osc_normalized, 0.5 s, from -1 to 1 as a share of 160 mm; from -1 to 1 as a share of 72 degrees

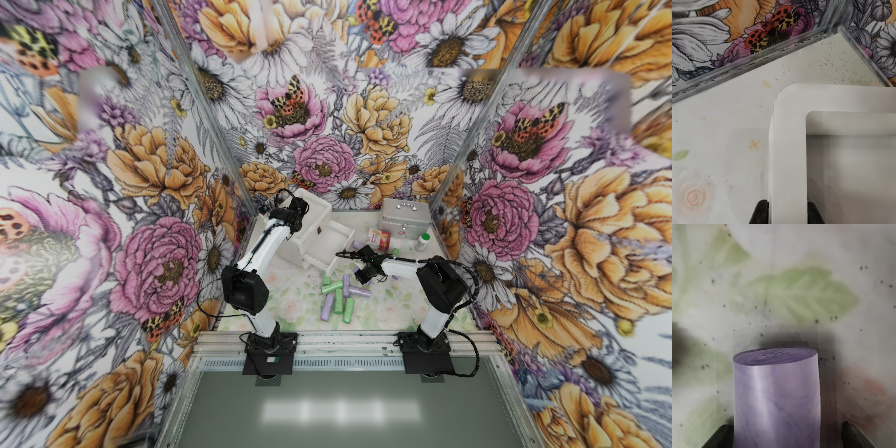R 292 -85 14, 25 21 -94, 65 -76 1, 60. L 388 308 261, 44 59 -68, 85 -51 11, 17. Camera -128 55 901, 65 -1 -76, -1 -100 1

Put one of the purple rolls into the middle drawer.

[-0.002, -0.002, 0.066, -0.003, -0.001, -0.002, 0.79, 0.000, 0.000, 0.002, 0.000, 0.000, 0.000, 0.93]
